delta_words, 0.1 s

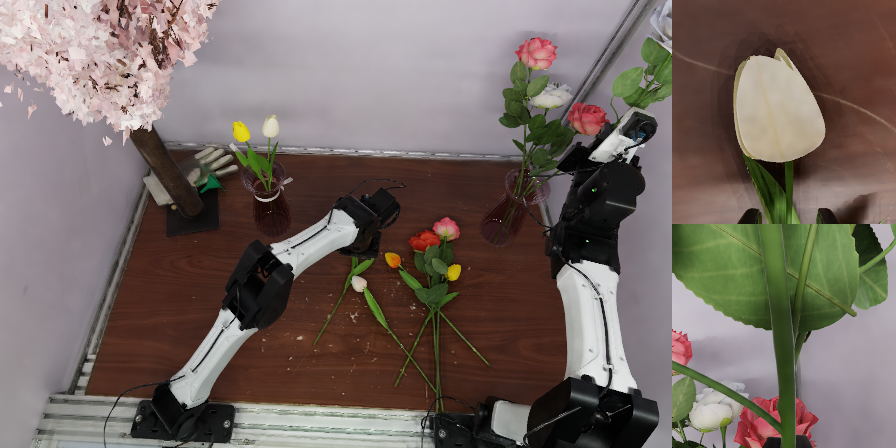R 470 508 506, 46 -12 88, 89 8 -45, 3. L 65 923 501, 3 96 27, 98 3 -20, 28. Camera 959, 1 85 53, 100 -1 0

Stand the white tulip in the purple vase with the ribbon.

R down 28 away 9 tipaway 2 cw 3 close 3 L right 2 down 22 away 11 tipaway 1 tipright 1 open 1
